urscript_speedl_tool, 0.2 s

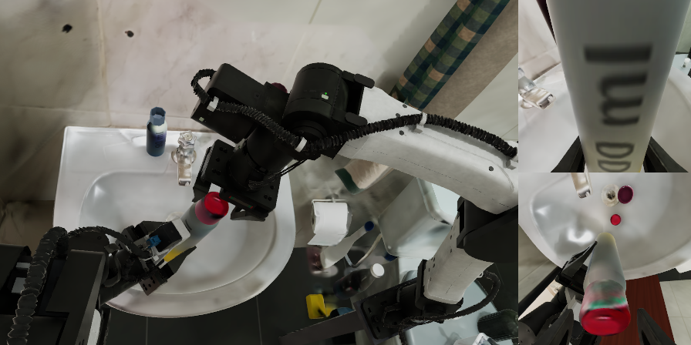R 76 525 233, -26 96 -10, 94 23 -25, 58. L 38 658 222, 75 26 61, 61 10 -79, 48. Camera 701, 23 85 47, 97 -26 0

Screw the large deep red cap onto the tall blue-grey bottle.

speedl(in_tool([0.003, -0.001, -0.002, 0.00, 0.00, -1.91]), a=5) # right
rq_move(95) # right
speedl(in_tool([0.000, 0.000, 0.000, 0.01, 0.01, 0.02]), a=5) # left
rq_move(235) # left
